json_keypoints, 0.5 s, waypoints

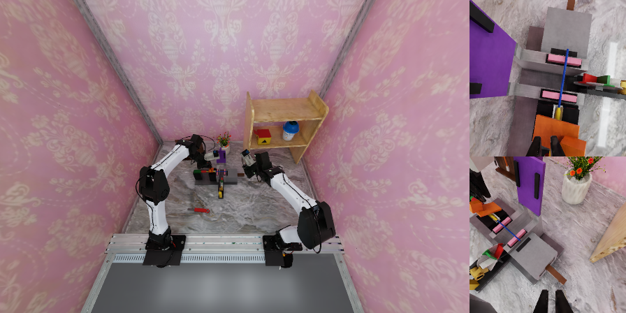R 362 -113 201, 58 51 -64, 66 -75 -1, 8. L 407 102 141, 8 -48 -87, -98 -19 2, 10. Camera -111 -54 898, 62 0 -79, 0 -100 0
{"right": {"points": [292.6, -174.1, 277.5, 352.6, -102.9, 200.6, 370.7, -123.7, 200.4]}, "left": {"points": [397.5, 159.6, 246.2, 392.0, 98.9, 141.8, 421.1, 104.6, 141.1]}}

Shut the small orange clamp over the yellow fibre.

{"right": {"points": [292.6, -174.2, 277.7, 352.9, -103.3, 200.8, 370.5, -123.5, 200.7]}, "left": {"points": [370.9, 158.6, 244.5, 368.8, 96.2, 141.0, 397.4, 101.7, 141.2]}}
